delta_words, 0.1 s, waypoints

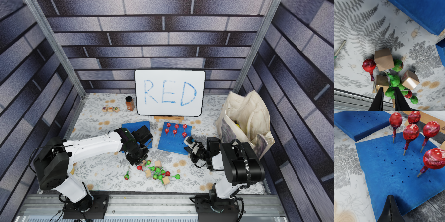R 108 842 416, -68 51 54, 60 -4 80, 0. L -126 794 328, 18 98 2, 76 -15 63, 17. Camera 873, 0 77 64, 100 0 0

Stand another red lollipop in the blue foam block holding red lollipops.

R right 1 down 11 near 9 tipnear 4 cw 1 tipright 1 open 1 L left 9 up 1 near 19 tipnear 8 ccw 5 close 1
